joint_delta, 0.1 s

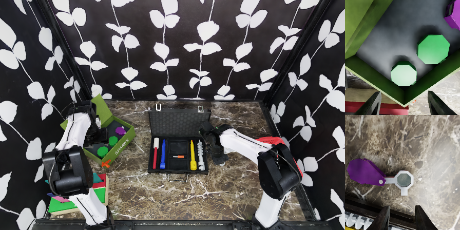R joints 31 105 74 -60 14 102, 296 -177 64, 9 -22 -97, -95 -30 -2, 33. L joints 13 102 87 -71 -2 1, 334 389 130, 5 5 -100, 22 -98 -3, 65. Camera -114 51 893, 64 -1 -77, 0 -100 1

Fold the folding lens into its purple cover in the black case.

R507510506489517517499 L512531515482518505501
